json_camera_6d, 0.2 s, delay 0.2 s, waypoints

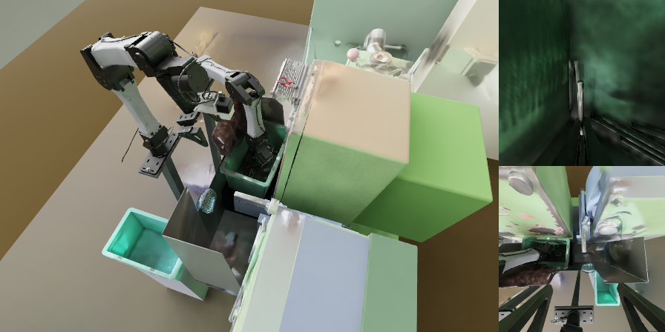R -106 -99 767, 45 60 66, -32 80 -51, 92. L 37 -87 1433, 10 7 99, -27 96 -4, 6. Camera 1200, -1 -53 -85
{"right": {"position": [-0.106, -0.099, 0.767], "rotation": [0.837, -0.020, -0.546, -0.317, 0.797, -0.515], "gripper": 0.092}, "left": {"position": [0.037, -0.087, 1.433], "rotation": [0.959, 0.259, -0.110, -0.265, 0.963, -0.042], "gripper": 0.006}}

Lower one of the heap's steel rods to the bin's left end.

{"right": {"position": [-0.106, -0.100, 0.767], "rotation": [0.837, -0.020, -0.546, -0.317, 0.797, -0.515], "gripper": 0.092}, "left": {"position": [0.034, -0.088, 1.447], "rotation": [0.960, 0.253, -0.121, -0.257, 0.966, -0.014], "gripper": 0.000}}
